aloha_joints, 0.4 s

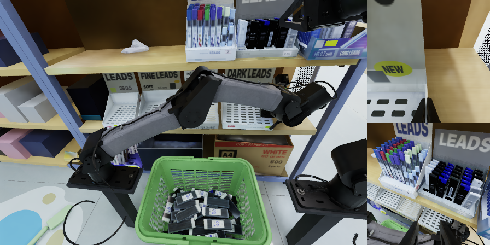R joints 78 43 69 -56 48 23, 157 -153 359, 84 42 -34, 45 -90 0, 30. L joints -71 162 144 -35 -64 -48, 341 -222 54, 94 4 -34, 2 -100 -4, 3. Camera -244 -1 405, 78 17 -61, 15 -99 -8
[-1.243, 2.822, 2.506, -0.608, -1.124, -0.839, 0.04, 1.356, 0.744, 1.206, -0.973, 0.834, 0.404, 0.32]

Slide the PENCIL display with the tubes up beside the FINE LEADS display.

[-1.228, 2.830, 2.494, -0.552, -1.108, -0.839, 0.01, 1.356, 0.744, 1.206, -0.973, 0.834, 0.404, 0.32]
